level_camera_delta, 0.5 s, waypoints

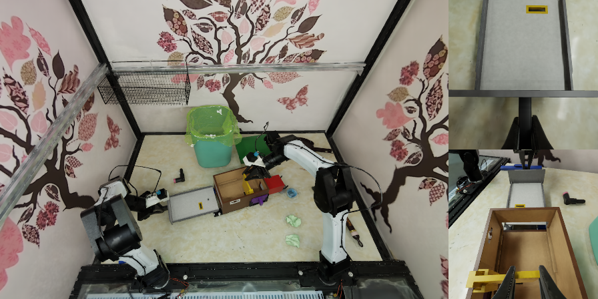R 85 731 469, -82 51 -26, -30 1 95, 26. L -282 818 361, 56 81 17, 27 1 -96, 12. Camera 889, -1 76 64, 100 1 0

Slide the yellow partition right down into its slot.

R500497500501500500474 L505502496499498500488
